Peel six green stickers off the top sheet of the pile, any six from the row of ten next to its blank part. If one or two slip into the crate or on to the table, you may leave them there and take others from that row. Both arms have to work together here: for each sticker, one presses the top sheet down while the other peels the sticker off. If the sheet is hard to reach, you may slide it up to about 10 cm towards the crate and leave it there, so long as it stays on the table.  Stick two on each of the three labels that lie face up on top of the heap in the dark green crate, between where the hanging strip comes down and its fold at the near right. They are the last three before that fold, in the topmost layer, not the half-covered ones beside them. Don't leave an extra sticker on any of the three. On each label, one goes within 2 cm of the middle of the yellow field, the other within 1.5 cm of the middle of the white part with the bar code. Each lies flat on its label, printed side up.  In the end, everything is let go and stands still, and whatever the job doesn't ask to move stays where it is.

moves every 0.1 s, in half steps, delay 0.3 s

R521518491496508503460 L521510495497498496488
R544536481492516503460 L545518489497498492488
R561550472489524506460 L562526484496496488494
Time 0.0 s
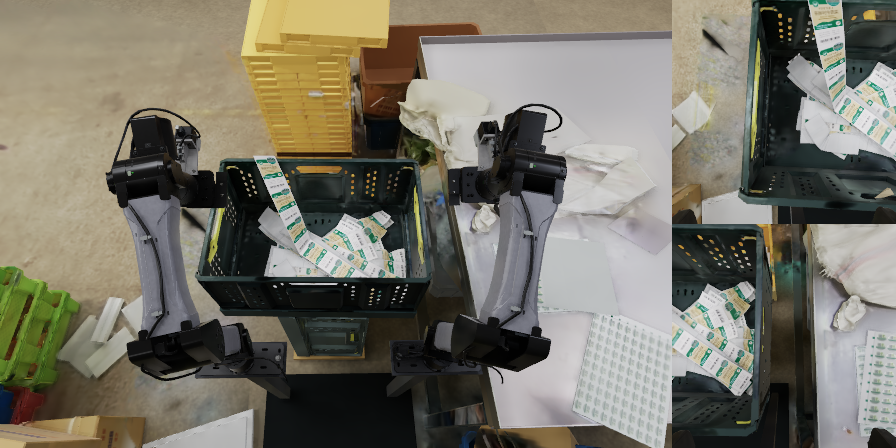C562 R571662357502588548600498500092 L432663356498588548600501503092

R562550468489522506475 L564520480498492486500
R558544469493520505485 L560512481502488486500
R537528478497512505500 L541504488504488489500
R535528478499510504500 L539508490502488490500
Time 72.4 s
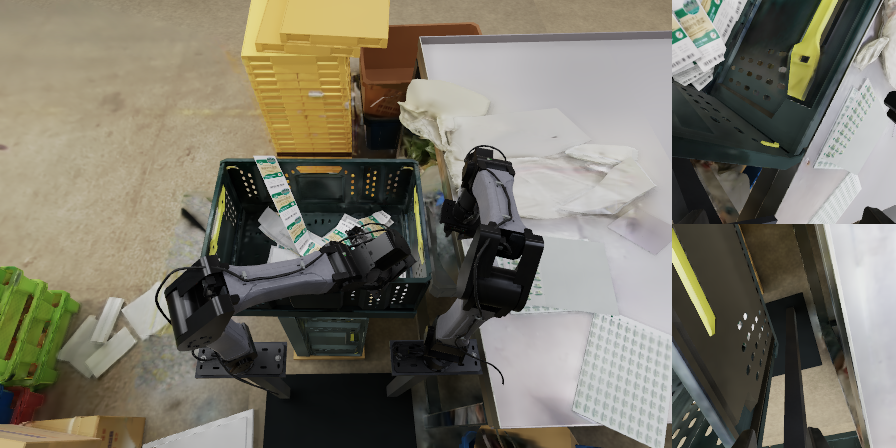C562 R578715356498600496595501469028 L540707332554578532564437544081

R564488484511510492500 L588498505511508490500
R563486486511510492500 L586500505513508490500
R566490484511512490500 L588500505513508490500
R579494476511516490500 L606504504513512490500
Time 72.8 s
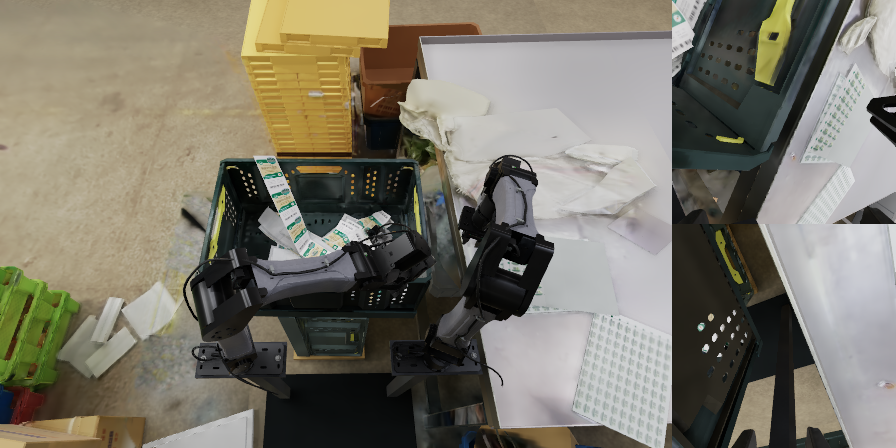C562 R587717351497600496593501463028 L550707333558575531563434541081

R562494480509514491500 L585504501513510492500
R562496484509512491500 L583506503513510492500
R568498483509514491500 L587508503515510490500
R581504475507518491500 L604510504514512488500
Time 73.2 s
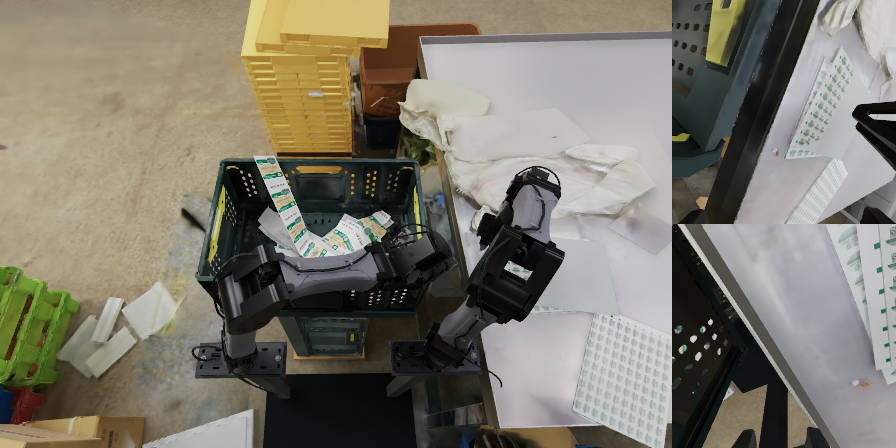C562 R597718347498600498589501454028 L562708333562573530562431537081

R566504482505514493500 L583512499513510492500
R562506484505512493500 L583516503515510490500
R571504485505514491500 L588516507514510488500
R584504481507518491500 L603522510516510485500
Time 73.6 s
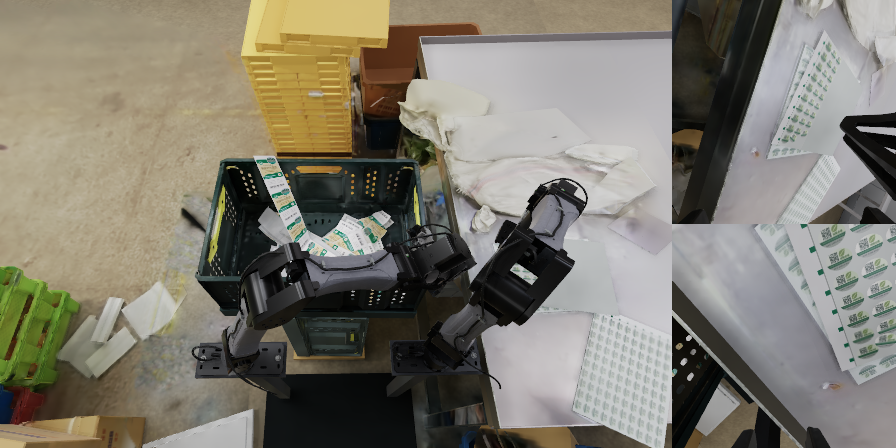C562 R609719341499600500583501444028 L575710333566569530561428533081

R573500489507516491500 L583522503514508488500
R576494494508514489500 L582524506514506488500
R583492497508514487500 L586526509514504486500
R594496494508516487500 L600528517517504481500
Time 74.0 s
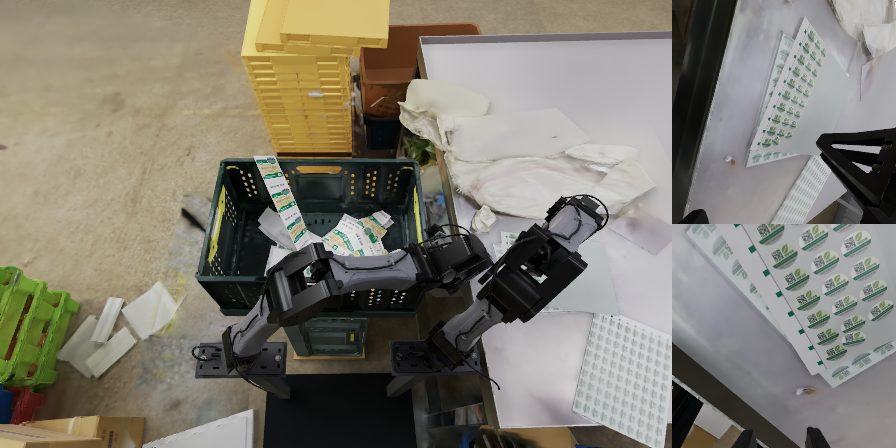C562 R617724335497600499577501436028 L587713335570565530558424530081

R576494496508514487500 L575528513516502485500
R565502500506510487500 L571532513516502485500
R559508505506508487500 L577530516516500483500
R561514505506508487500 L586526519517500481500
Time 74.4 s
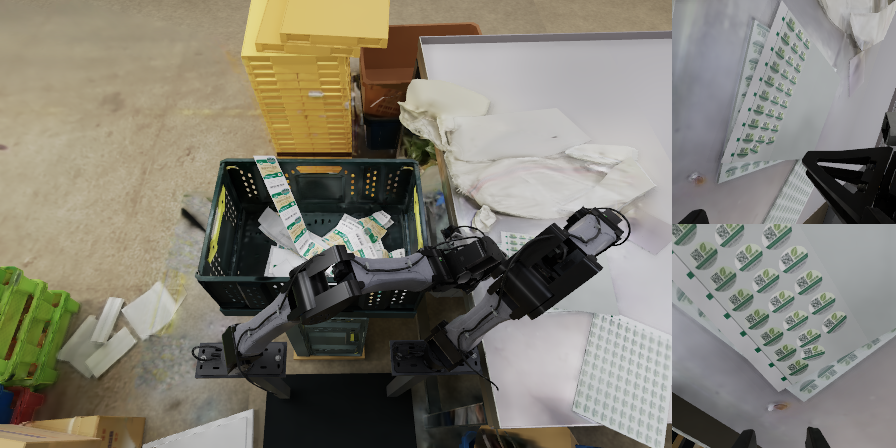C562 R626726332498600500571501430028 L597716337573561530554421527081

R559520505506506487500 L586536519517498481500
R554522508506504487500 L584542519517498481500
R543524514506502487500 L582542518518498483500
R534528513506500489500 L575544515516498483500
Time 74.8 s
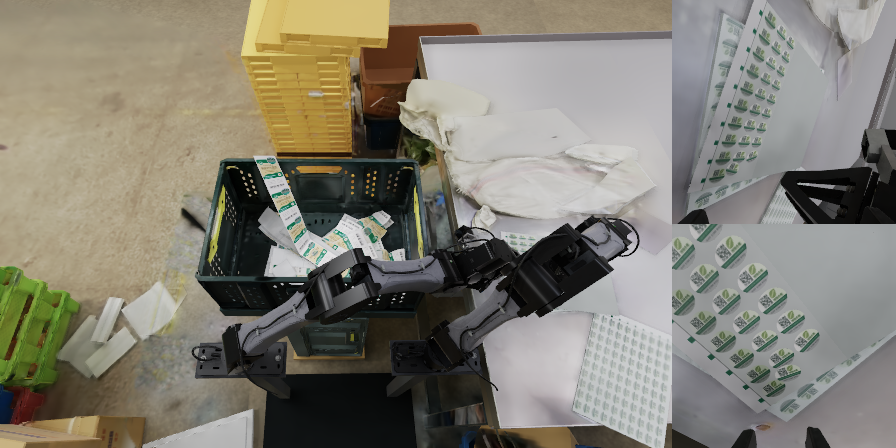C562 R632732330499600500567501426028 L608720341578554533548416525081

R528530512504500489500 L562554511514500488500
R522532509503500491500 L550560507513500492500
R517522507503500493500 L533556501512500496500
R517522507503500493500 L520558499510500500500
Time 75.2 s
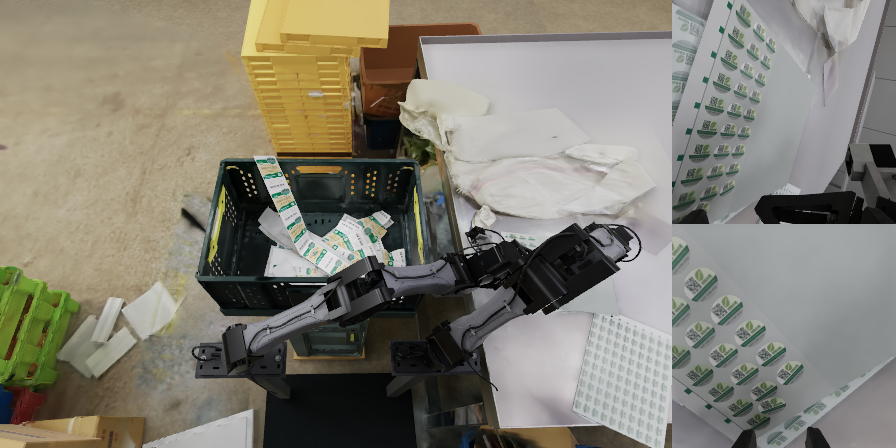C562 R636737330501600501566500425028 L619725345582546536540411522081

R517522507503500493500 L514558496508500501500
R515518506503500493500 L511550494508500501500
R511510504501500494500 L507554493509500503500
R513500504503500493500 L505552493509500503500
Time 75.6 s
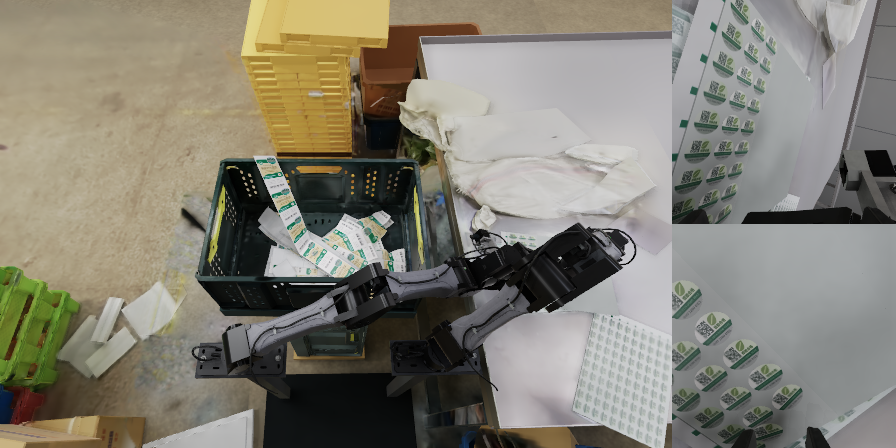C562 R637741331502600502566500425028 L623730346583543536538410521081

R513496506503500493500 L507546493508500501500
R511496504 L507544493508500499500
R509496505 L507540495510500498500
R507496503 L507540495510500498500
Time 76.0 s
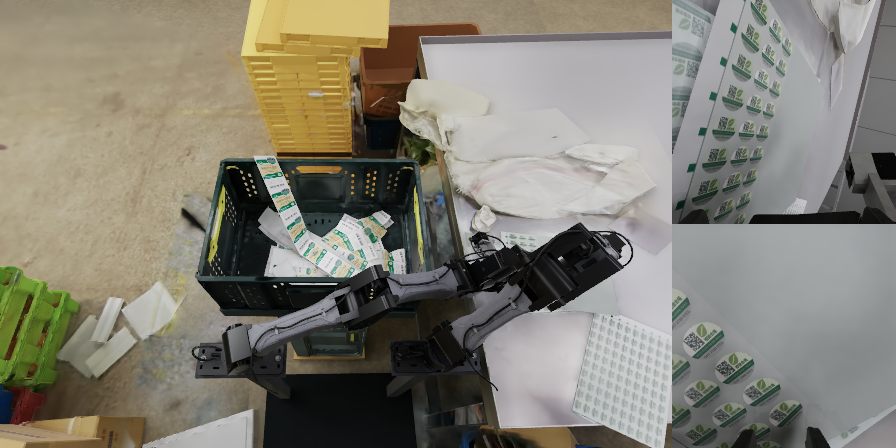C562 R637744331502600502566500425028 L623734346582545536539411521081

R505496503 L507542495510500497500
R502496502 L507538495510500497500
R502496502 L507530495510500497500
R502496500 L507526495510500497500
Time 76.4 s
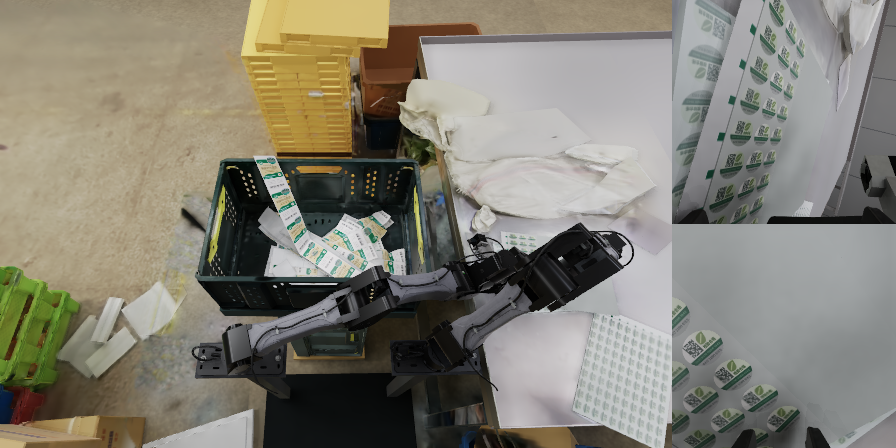C562 R638744331504600503566500425028 L623738345582545536540411521081

R500496500 L507528495510500498500
R502496500 L507530493510500498500
R502496500 L507528493508500499500
R502496500 L503528493506500501500
